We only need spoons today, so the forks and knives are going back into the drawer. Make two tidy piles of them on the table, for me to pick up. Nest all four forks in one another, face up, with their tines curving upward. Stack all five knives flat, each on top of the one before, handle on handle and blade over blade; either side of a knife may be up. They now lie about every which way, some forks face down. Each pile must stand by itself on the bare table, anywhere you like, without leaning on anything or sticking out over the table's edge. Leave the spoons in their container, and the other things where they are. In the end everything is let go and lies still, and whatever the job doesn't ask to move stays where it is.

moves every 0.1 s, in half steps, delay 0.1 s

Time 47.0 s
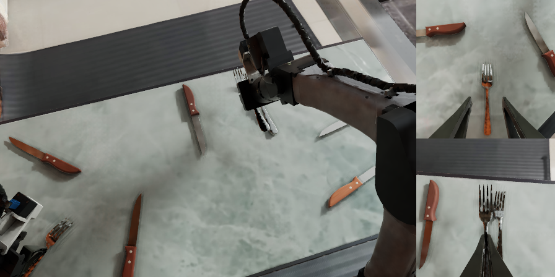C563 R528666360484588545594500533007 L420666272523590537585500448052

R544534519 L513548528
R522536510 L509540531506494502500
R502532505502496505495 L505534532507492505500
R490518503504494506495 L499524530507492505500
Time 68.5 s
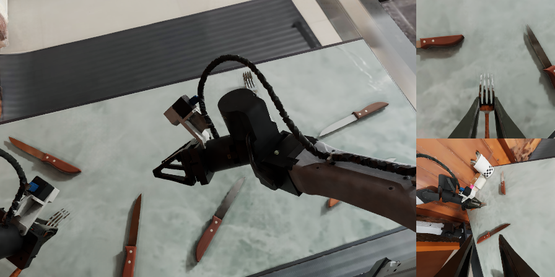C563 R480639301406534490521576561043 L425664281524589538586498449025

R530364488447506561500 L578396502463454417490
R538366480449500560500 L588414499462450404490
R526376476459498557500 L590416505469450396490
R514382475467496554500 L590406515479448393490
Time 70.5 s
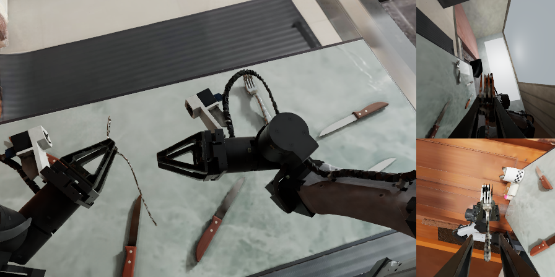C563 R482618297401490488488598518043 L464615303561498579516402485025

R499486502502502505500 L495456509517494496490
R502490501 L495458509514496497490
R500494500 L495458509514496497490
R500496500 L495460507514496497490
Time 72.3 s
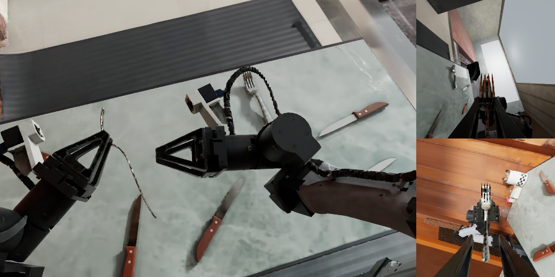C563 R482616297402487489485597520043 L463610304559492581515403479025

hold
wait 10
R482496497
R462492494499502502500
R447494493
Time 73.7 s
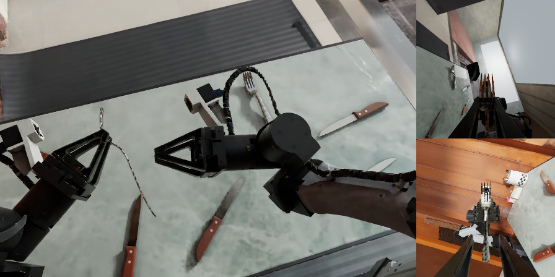C563 R481615297402486488484597520043 L463609304558491581515403479025

R445502498496506499500
R457510507497506497500
R466510511498506495500
R480514512500506496500
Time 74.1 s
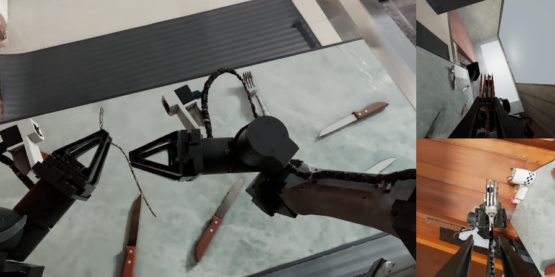C563 R473612295402484488482596520043 L463609304558491581515403479025

R490514509500506496500
R495516507500504496500
R496516505
R497516503
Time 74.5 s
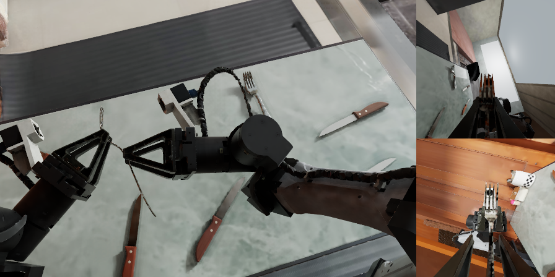C563 R471612296402484490482596520043 L463609304558491581515403479025

R497516503
R497516503
R497516503
R499516504
R499514504
R497516501
R497516501
R499514502
R499516504
R499516504
R499514504
R499516504
R499514504
R499516504
R499514504
R499514504
R499516504
R499514504
R499514504
R499514502
R499514504
R499516504
R499514504
R499514504
R499514504
R499514502
R499514504
R499514502
R499512502
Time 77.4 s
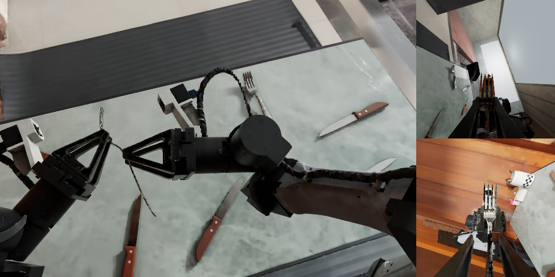C563 R471613296402484490482596520043 L463609304558491581515403479025

R499512502
R499512502
R499512502
R499512502
R499510502
R499508502
R500506500
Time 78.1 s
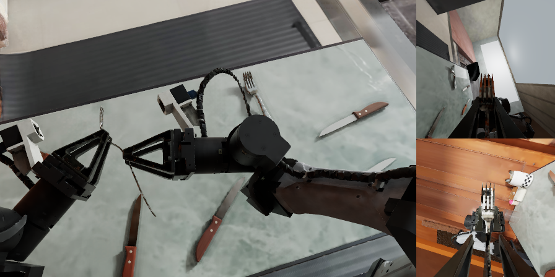C563 R471613296402485490483597520043 L463609304558491581515403479025

R500504500
hold
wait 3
R502502501499500497460
R502502501498500499460
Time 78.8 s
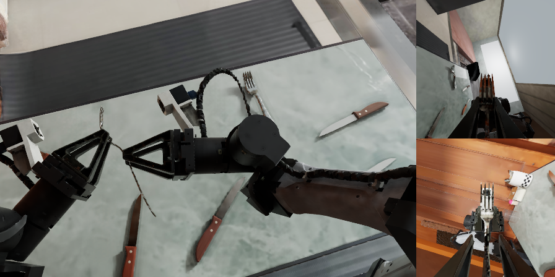C563 R471614296402486490484597520033 L463609304558491581515403479025

R502502501500500500479
R502500501500500500495
R502500501500500500495
R502500501500500500495
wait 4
L500500500500500500528
L500500500500500500528
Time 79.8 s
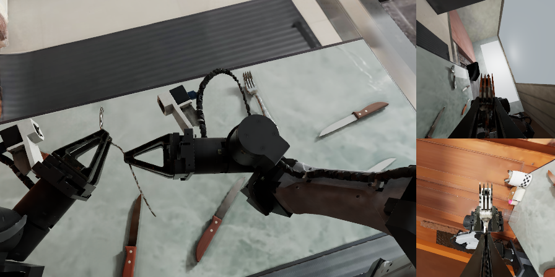C563 R471614296401486490484597520007 L463609304558491581515403479026

L500500500500500500524
hold
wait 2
R525504501 L486504480
R548508503 L471506459
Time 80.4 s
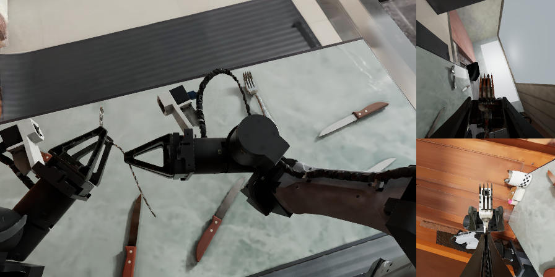C563 R471614296401486490485597520007 L463609304558491581515403479052

R578524526506502483495 L468532428485508516500
R596522545513504471495 L467552406471514530500
R589520558522506459495 L489580406456522547500
R572540558522504448495 L508616413441528559500
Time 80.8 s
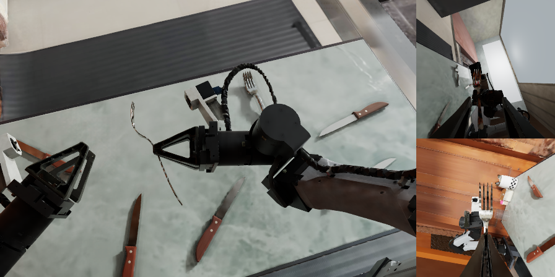C563 R483619304400496496496598521007 L458608295559496581521404481052

R556566560518504436495 L517652417430530572500
R557580564517504427495 L515662411426532581500
R572594575519508417495 L511664393429532591500
R584604588522512410495 L509662381434534599500
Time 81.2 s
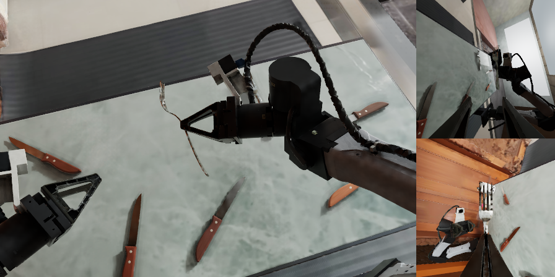C563 R492624317403524504524592532007 L460621287562535570550413500052

R593622598523516402495 L497664379440530608500
R600632598522518397495 L484664380446528612500
R606626598525520396495 L471652386458524615500
R608612603530522398495 L461634395470520613500
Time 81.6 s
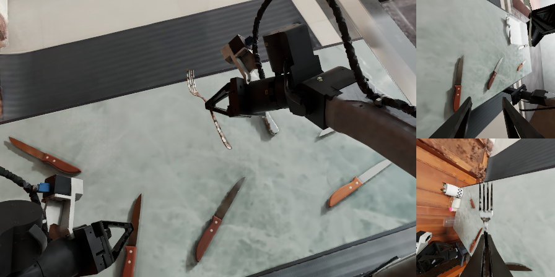C563 R504638335423561519563567538007 L467641273545576547585447505052

R609600608533522403495 L454616412481514600500
R607588612536524407495 L448606424489508586500
R597578599531520424495 L444590440492500561500
R586566584527516440495 L443574453493492540500
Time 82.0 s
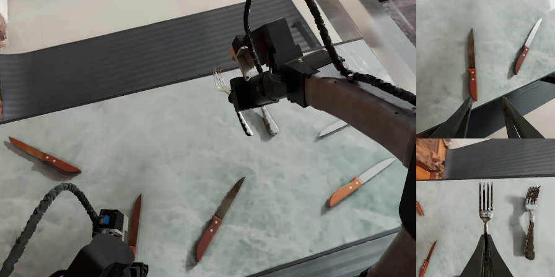C563 R517655350460585536589526538007 L469658260515592536599487493052

R565548559519510462495 L451546471495490524500
R547532546517508479495 L463530479496492516500
R525514529512504490495 L472518485496494511500
R513508518508502495495 L475518482496494511500
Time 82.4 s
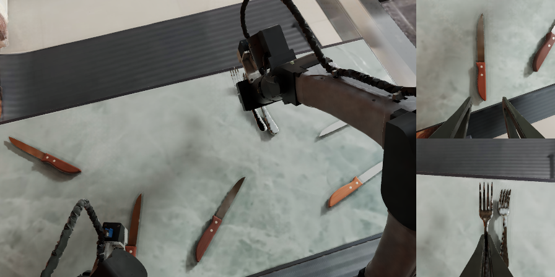C563 R526664358479588544594505535007 L466664257505593536600497495052

R505506510 L474518479494496510500
R504506506 L474518479494496510500
R505508504 L474520479492496510500
R504508501 L474520479492496510500
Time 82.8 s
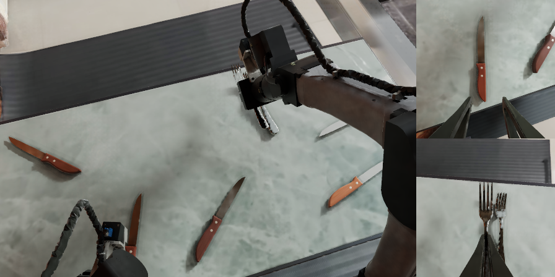C563 R527663359480586546593503535007 L466664258505593537600497496052

R504508501 L474520479492496510500
R504508501 L474520477492498510500
R504508501 L474520477492498510500
R504508501 L478516479492498510500
R504508501 L480512484495498509500
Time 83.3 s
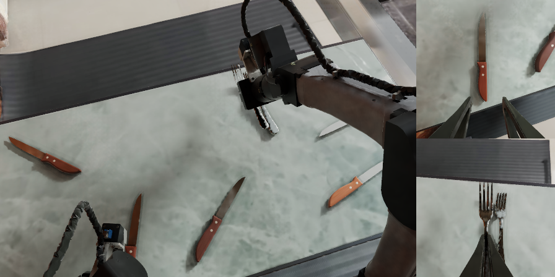C563 R527663359480586546593502535007 L465665257504593537600497496052

R504508501 L480510484495498509500
R504506501 L479512483495498509500
R502504501 L480512484495498509500
L480512484493498508500
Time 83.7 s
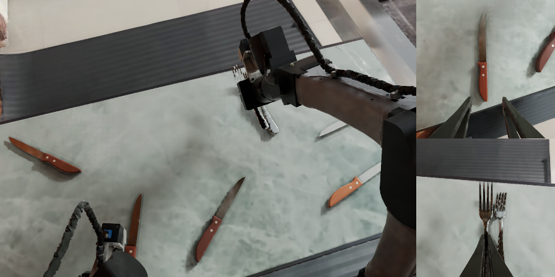C563 R527664359481587546594502535007 L465665257504593537600498496052

L480512484493498508500
L481512482493498508500
L481512482493498508500
L481512482493498508500
L481512482493498508500
L481512482493498508500
L481512482493498508500
L481512482493498508500
R518510505 L481512482493498508500
R536520512499502502495 L481512482493498508500
R546528515 L482510485495498507500
R544530519499502502495 L487508489496498505500
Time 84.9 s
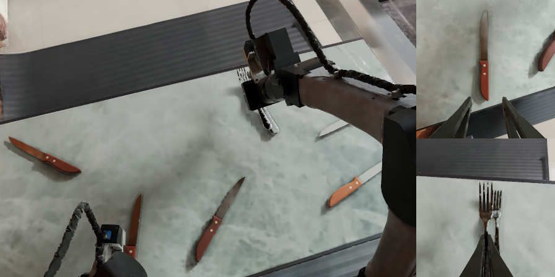C563 R531667360483587546595502532007 L464665256502594535600499496052

R518528513 L491504495
R501524509501494503495 L496500499
R489514502503492503495
R487502501503492503495
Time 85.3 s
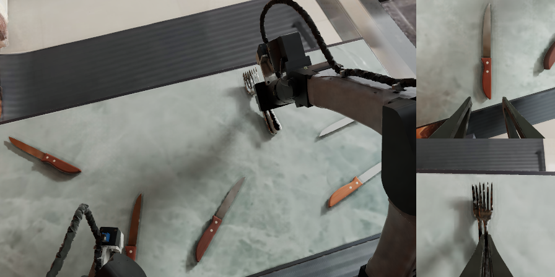C563 R538672362485588546596501529007 L463666255500594534600501497052

R487496501503494503495
R487494499501494503495
R488496498501494503495
R488496498501494503495
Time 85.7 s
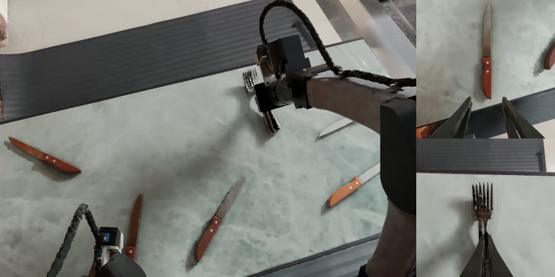C563 R537672363484587547595501530007 L463666255500594534600501497052

R488496498501494503495
R488494498499494502495
R488496498499494502495
R488496498499494502495
R488496498499494502495
R488496498499494502495
R488496498499494502495
R490496498499494502495
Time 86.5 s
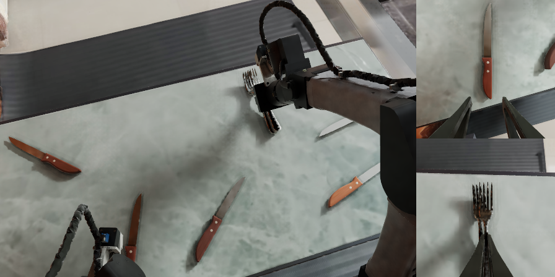C563 R537673363484587547595501530007 L463666255500594534600501497052

R490496498
R492496499
R494496500
R494496498
